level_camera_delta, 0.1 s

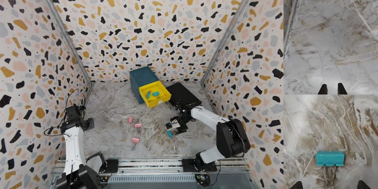R 224 798 339, -34 93 -13, -36 0 93, 65. L -349 714 335, -12 89 44, 96 0 27, 11. Camera 877, 0 77 64, 100 1 0

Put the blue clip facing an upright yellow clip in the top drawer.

R493506509504501502510 L500500500500500500499
